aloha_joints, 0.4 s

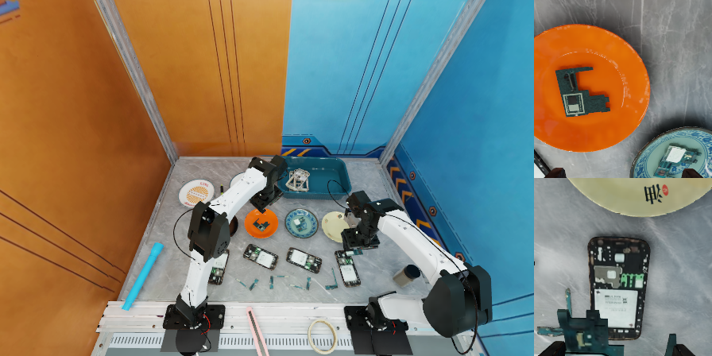R joints 15 77 60 -74 0 8, 200 -249 116, -1 0 -100, 12 -99 0, 58. L joints -34 122 116 -77 -1 -78, 364 61 136, 13 -5 -99, 69 -72 12, 66. Camera -125 64 874, 65 0 -76, 1 -100 0
[-0.598, 2.123, 2.027, -1.347, -0.021, -1.362, 0.72, 0.261, 1.338, 1.043, -1.288, -0.007, 0.145, 0.63]

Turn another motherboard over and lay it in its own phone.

[-0.577, 2.165, 1.987, -1.419, 0.019, -1.413, 0.72, 0.287, 1.264, 1.039, -1.358, -0.008, 0.194, 0.57]
